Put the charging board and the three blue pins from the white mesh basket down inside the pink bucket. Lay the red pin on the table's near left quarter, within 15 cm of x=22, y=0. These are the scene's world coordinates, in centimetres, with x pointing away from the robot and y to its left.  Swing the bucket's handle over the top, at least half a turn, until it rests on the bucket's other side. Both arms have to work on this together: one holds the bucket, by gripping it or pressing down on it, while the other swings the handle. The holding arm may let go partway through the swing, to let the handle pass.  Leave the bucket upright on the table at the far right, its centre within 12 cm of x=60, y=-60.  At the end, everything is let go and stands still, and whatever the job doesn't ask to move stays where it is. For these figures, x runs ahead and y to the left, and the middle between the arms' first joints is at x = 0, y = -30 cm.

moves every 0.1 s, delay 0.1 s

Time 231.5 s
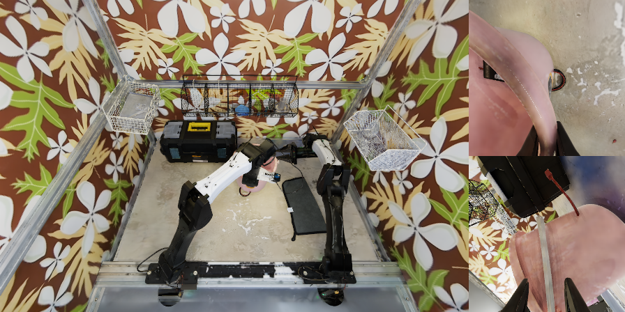C552 R550687399401517501513583446032 L516681357504596526480527406016

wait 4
R494499497502497501500
R490499495504495501500
R487499493505494501500
R486501489502494501500
R489501489500495501500
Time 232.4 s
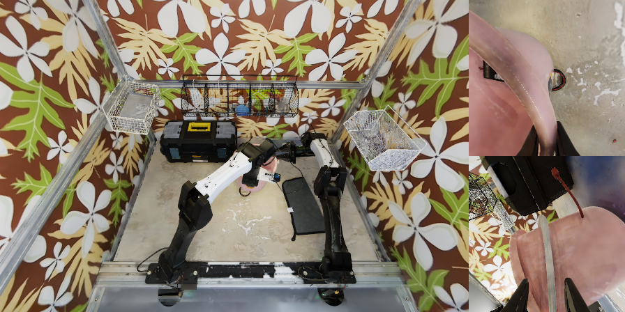C552 R548686399401517499515586452032 L516681357504596526480527406016

R491500492500497501500
R492501495
R491501496
R490502497
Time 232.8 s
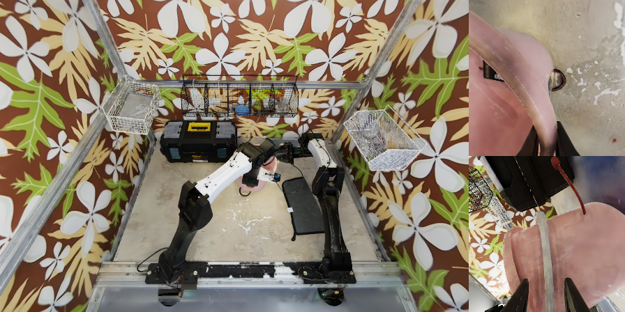C552 R545687397401516496516587453032 L516681357504596526480527406016

R492499498
R495487500503499500500
R496488499504499498495
R497487499503499499495
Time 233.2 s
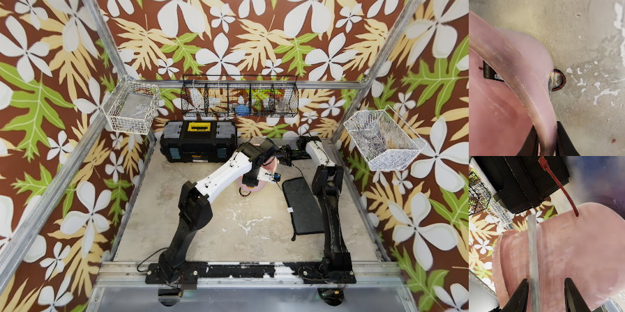C552 R544689397401514496515586450031 L516681357504596526481526405016

R498492498501499499495
R498492498501499499495
R498492498501499499495
R498497498501500499495
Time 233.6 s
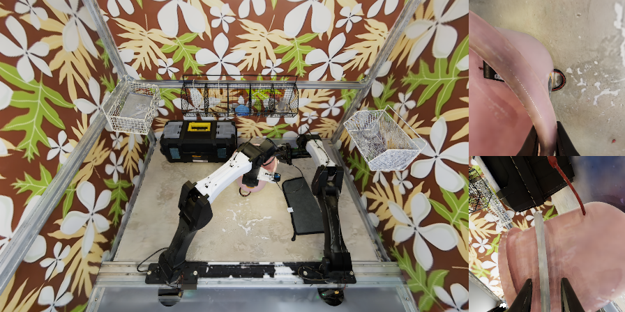C552 R543687397401515495515586452024 L516681357504596526481526405016

R499501498500500500495
R500500499501500500495
R501495501503500499495
R501495501502500499495
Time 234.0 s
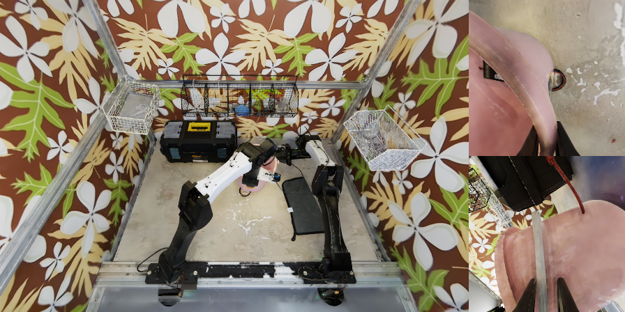C552 R543688396401515495515586451017 L516681357504596526481526405016

R501496500501500499495
R501497500501500499495
R501498500500500500495
R501499500500500500495
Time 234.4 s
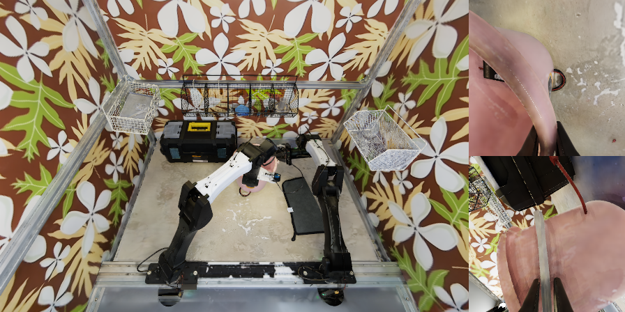C552 R543687397401515495516587452011 L516681357504596526481526406016

R501499500500500500495
R500500499498500501495
R500500499497501502495
R499500499496501502508
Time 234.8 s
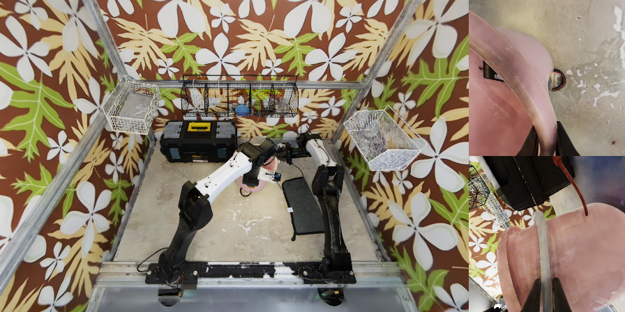C552 R543687397402517495518588455009 L516681357505596526482526405016

R499500499496500502500 L498500499
R499500499496500501500 L498500499
R499500499497500501500 L498500499
R498501498496500502500 L497500499
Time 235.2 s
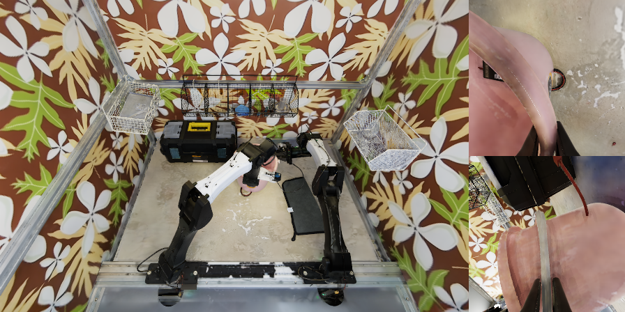C552 R543687397402517496518588456009 L516681357505596526482527405016

R498502498496500502500 L497500499
R498502498496500502500 L497500499
R498502498497500502500 L497500499
R498501498497500502500 L497500499
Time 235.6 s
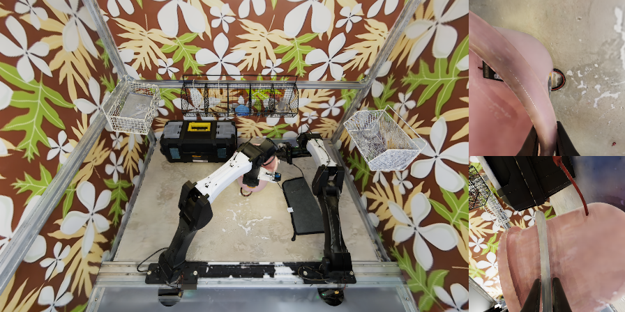C552 R544687397402517495518588455009 L516681357505596526482527405016

R498501499497500502500 L497500499
R498501499497500502500 L497500499
R498501499 L498500499
R499501499 L498500499
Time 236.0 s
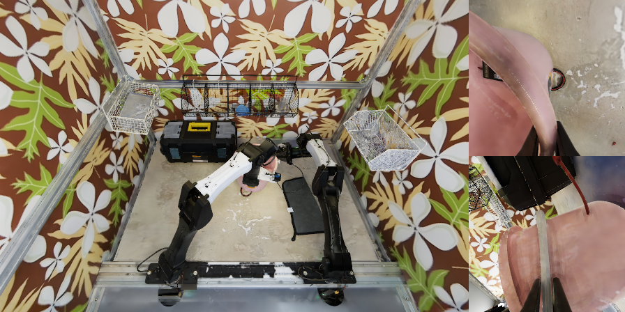C552 R543686397401515496515587453009 L516681357505596526482527405016

L498500499
L498500500
L498500500
hold
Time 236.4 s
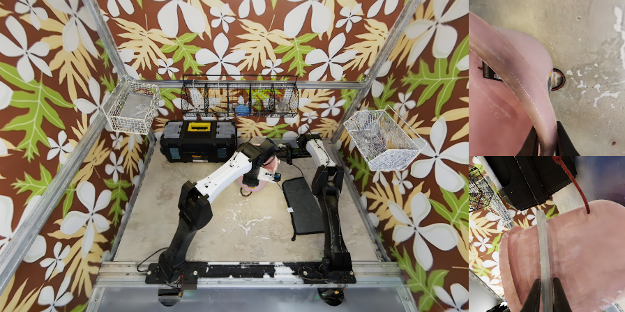C552 R543686397401514496515587452009 L516681357505596526482527405016

R499499500505499498500
R499497501509499499500
R499493503516499499500
R499488505523499499500
R499483506531498498500
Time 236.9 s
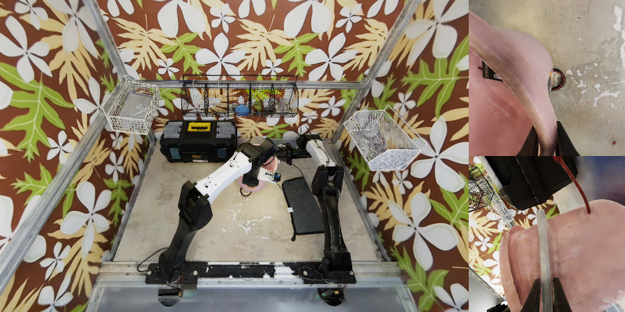C552 R543686397401513496513587452009 L516681357505596526481526405016

R499477508538498497500
R499472509544497497500
R499468509548497497500
R499464507550497497500
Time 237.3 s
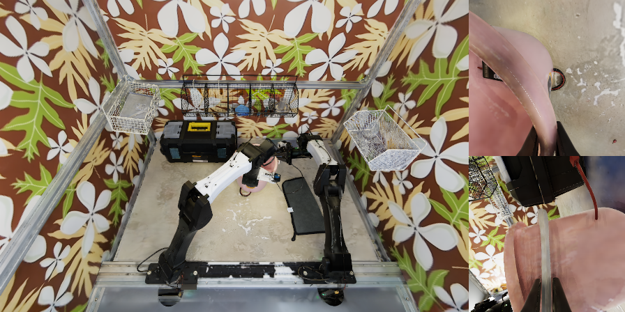C552 R543685397401513497513594468009 L516681357504596526480526406016

R498463505550497497500
R498462503551497497500
R498461502552497497500 L503500501
R498460499555497498500 L504499502
